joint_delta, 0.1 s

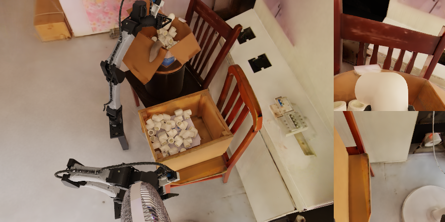R joints -19 50 64 -48 -14 -9, 269 -280 308, 85 -3 -53, -4 -100 0, 93. L joints 50 108 136 -45 34 -6, 387 549 477, 94 26 -24, 32 -91 26, 32. Camera 194 -527 1348, 9 50 -86, 99 -17 0

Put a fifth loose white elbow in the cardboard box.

L498542537419502378495
